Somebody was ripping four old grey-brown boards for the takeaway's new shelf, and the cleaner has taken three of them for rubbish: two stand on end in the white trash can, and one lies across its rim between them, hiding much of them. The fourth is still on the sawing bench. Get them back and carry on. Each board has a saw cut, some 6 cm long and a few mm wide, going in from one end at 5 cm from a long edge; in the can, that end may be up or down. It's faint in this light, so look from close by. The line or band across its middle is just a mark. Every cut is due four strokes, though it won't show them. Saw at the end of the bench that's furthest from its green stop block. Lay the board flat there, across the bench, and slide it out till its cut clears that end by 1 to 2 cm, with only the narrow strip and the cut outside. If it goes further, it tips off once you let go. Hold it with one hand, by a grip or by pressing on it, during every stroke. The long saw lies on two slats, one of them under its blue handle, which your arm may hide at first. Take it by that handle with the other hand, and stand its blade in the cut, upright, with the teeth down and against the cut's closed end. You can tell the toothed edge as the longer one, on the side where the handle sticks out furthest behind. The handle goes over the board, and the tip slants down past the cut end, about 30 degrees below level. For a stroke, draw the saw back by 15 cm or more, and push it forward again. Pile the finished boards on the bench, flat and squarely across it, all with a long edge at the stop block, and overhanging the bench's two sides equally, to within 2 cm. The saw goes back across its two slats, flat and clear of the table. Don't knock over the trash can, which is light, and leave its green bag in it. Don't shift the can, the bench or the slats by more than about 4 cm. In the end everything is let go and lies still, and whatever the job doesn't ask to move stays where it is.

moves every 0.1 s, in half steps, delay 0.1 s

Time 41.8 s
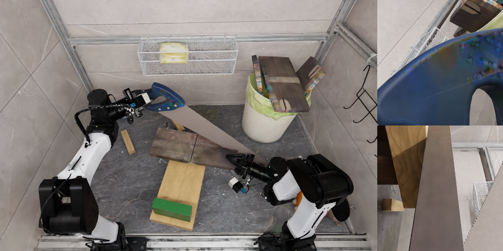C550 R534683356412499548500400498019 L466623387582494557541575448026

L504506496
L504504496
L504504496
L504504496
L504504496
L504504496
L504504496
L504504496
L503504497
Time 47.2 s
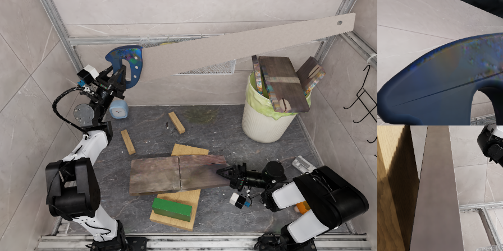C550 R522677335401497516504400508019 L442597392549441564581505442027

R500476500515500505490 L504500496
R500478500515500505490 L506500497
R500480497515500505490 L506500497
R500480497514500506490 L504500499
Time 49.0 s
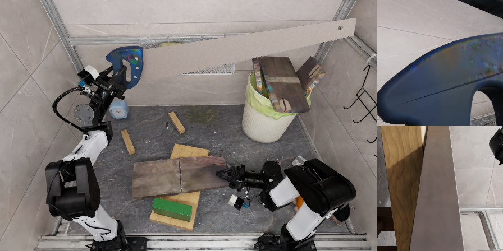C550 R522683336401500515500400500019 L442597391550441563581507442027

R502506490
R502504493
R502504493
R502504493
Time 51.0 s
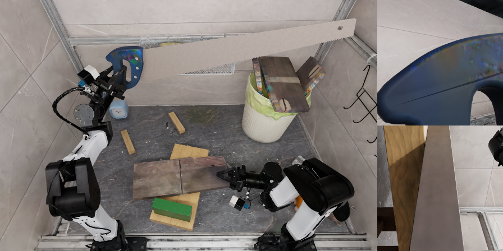C550 R523683336401500514500400499019 L442597391550441563581507442027

hold
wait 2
R499504501499502499537
R499506501499502499537
R500508503499502499528
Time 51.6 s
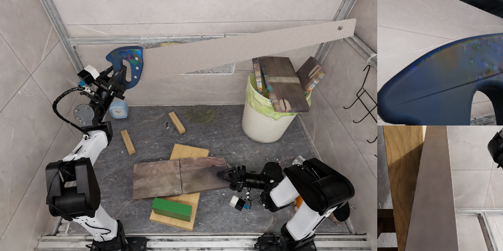C550 R523682335401499513501400499040 L442597391550441563581507442027

R501516507495504497500
R505518509495506497500
R509520510495508497500
R540520494495500497500
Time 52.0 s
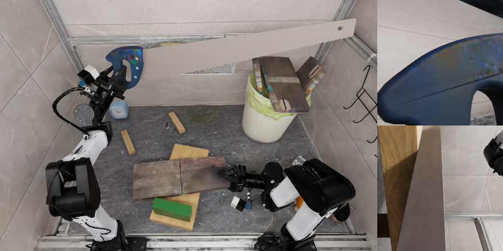C550 R523682334401498511501400498054 L442597391550441563581507442027

R569518481493494495500
R587516498482504498530
R583514512470512500530
R569518562435536502516
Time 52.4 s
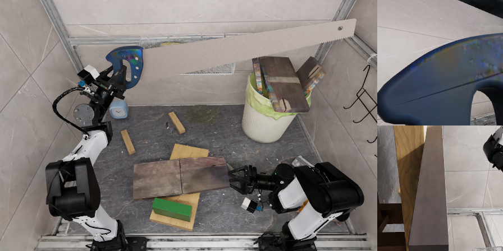C550 R534682334401499513501400501076 L442597391550441563581507442027

R559522602403556506500
R551520632375568513500
R552528652355578517500
R549542644344580521500
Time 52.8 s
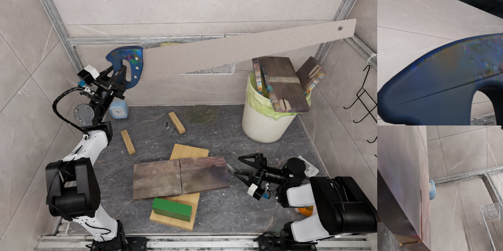C550 R542676346405500532509404525084 L442597391550441563581507442027

R541554630340580522500
R528564606337576522500
R515570586336574521500
R500572559338572516500
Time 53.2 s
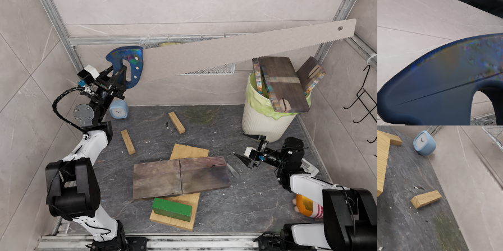C550 R545670366418513556535435567084 L442597391550441563581507442027

R491574538338572511500
R481576512341574505500
R476582494340576498500
R466582471340578492500
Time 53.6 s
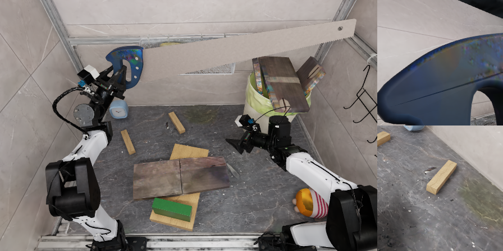C550 R536665376430542558562495578084 L442597391550441563581507442027

R460576455342578485500
R451568436348580480500
R446562422351580475500
R443560412356580473500
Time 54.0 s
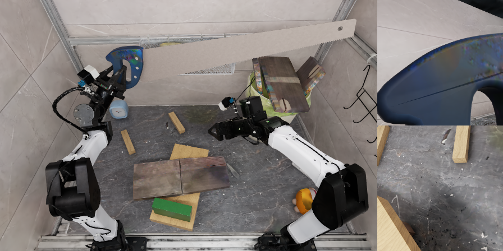C550 R521663376440567543577536552084 L442597391550441563581507442027

R440558409359578471500
R447562413371570470500
R452564422384562472500
R475562436412542474500
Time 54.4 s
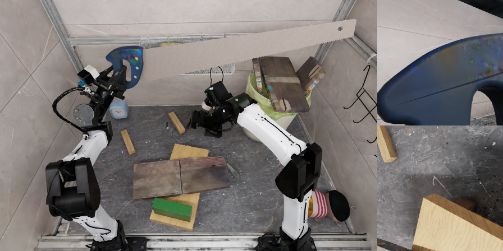C550 R501662373446582517584555501084 L442597391550441563581507442027

R494556454439526477500
R519548459459512475500
R529542461470504476500
R533540459476500476500
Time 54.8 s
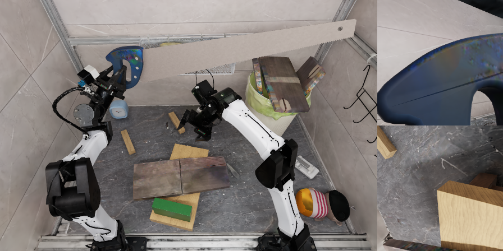C550 R494665371447584506581553476084 L442597391550441563581507442027

R533542462479498476500
R532542464480496475500
R533544465483496475500
R532540466484496476500
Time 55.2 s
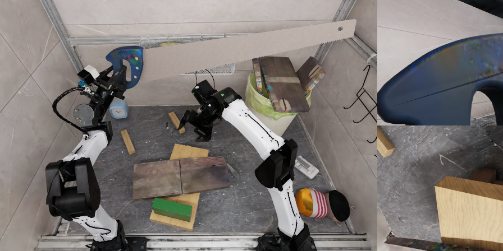C550 R495665370447585504581552474084 L442597391550441563581507442027

R530534471487496479500
R527528473487496482500
R523524477487498485500
R517518483491498490500
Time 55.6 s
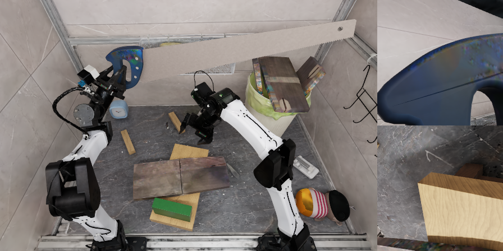C550 R496668368452588500585546473084 L442597391550441563581507442027

R511504488495500494500
R505494493
R500492497
R497490500
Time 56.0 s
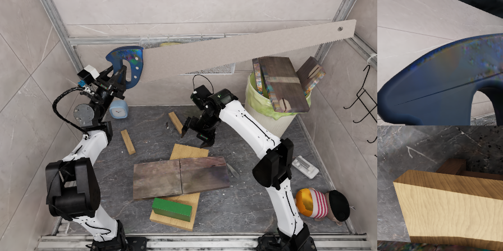C550 R499671366457590496587540472084 L442597391550441563581507442027

R497490503
R497490503
R498494504
R500496503
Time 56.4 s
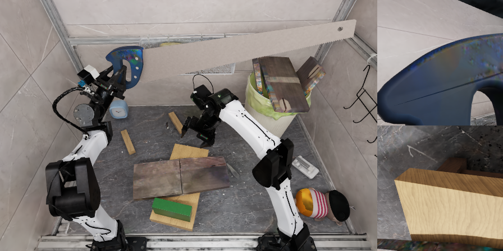C550 R498670366457590496587541472084 L442597391550441563581507442027

R500496503
R500496503
R499496501
R500496503
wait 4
R503520500499500493500
R504540499497500484500
R502562496493500480500
R498580491489500475500
R498574489487498479500
R501558489488500484500
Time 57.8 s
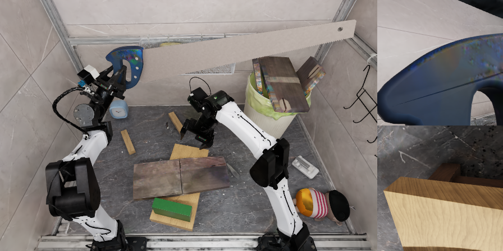C550 R498675366462592496589535472084 L442597391550441563581507442027

R502536482489500488500
R503524476488502489500
R500522452484500485500
R498520432481500482500
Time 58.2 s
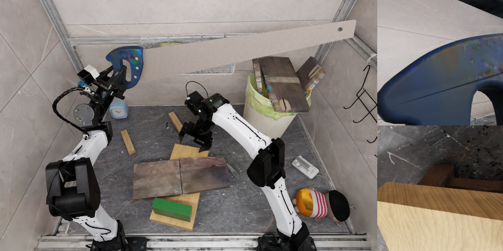C550 R497678365465594494590532471084 L442597391550441563581507442027

R507520424483500475500
R520520420483500469500
R533518420486502467500
R538518404485504465500
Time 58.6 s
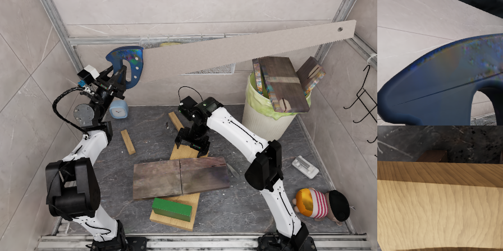C550 R495679359472596493592525471084 L442597391550441563581507442027

R537518394479502468500
R531516397479500473500
R528516408477498480500
R527514414475498484500
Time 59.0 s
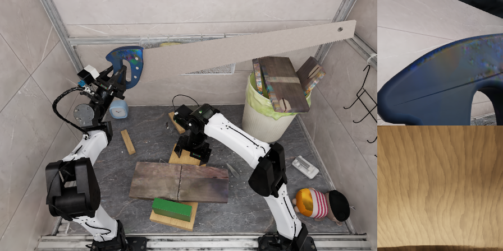C550 R497680349482598492594515471084 L442597391550441563581507442027

R522510416474488491500
R516508416472480496500
R513506421472476498500
R510504424473474500500
